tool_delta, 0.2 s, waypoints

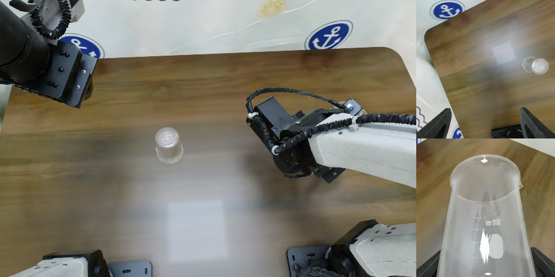R 267 561 265, 63 64 44, 61 -5 -79, 93. L -203 350 257, -5 94 34, 96 14 -26, 80. Camera 608, 3 90 43, 100 -3 0

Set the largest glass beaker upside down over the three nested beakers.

R511495501504519509501 L500500500500500500499
